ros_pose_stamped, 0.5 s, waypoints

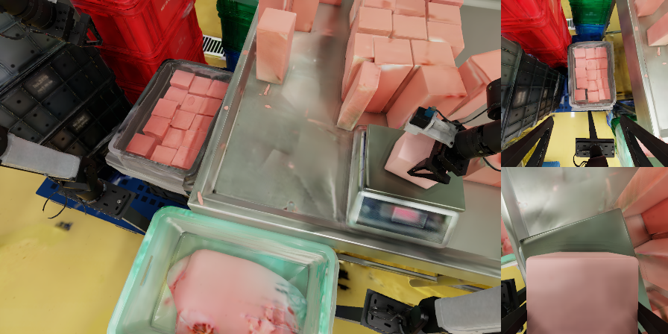R 327 -322 154, 5 40 -91, 99 -17 -1, 86. L 270 490 278, 48 2 -88, 2 -100 -1, 94. Camera -81 -73 705, 40 16 -90, 37 -93 0
right_pose: {position: {x: 0.3274, y: -0.3224, z: 0.1541}, orientation: {x: -0.748, y: -0.630, z: -0.154, w: 0.139}}
right_gripper: {position: 0.0855}
left_pose: {position: {x: 0.2702, y: 0.4899, z: 0.2777}, orientation: {x: -0.969, y: -0.010, z: -0.248, w: 0.010}}
left_gripper: {position: 0.0944}

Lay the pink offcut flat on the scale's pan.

right_pose: {position: {x: 0.3254, y: -0.3225, z: 0.1556}, orientation: {x: -0.748, y: -0.629, z: -0.163, w: 0.138}}
right_gripper: {position: 0.0797}
left_pose: {position: {x: 0.2701, y: 0.4900, z: 0.2777}, orientation: {x: -0.969, y: -0.010, z: -0.248, w: 0.010}}
left_gripper: {position: 0.0946}
